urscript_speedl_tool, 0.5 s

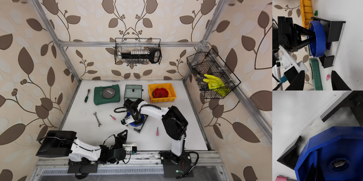R 8 821 357, 0 100 1, -31 -1 95, 5. L -70 791 258, 39 31 87, -12 95 -29, 47. Camera 885, 0 78 63, 100 0 0

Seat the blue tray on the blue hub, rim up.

speedl(in_tool([-0.001, 0.001, 0.007, 0.00, 0.00, 0.00]), a=5) # right
rq_move(255) # right
speedl(in_tool([0.000, 0.000, 0.000, 0.00, 0.00, 0.00]), a=5) # left
rq_move(129) # left
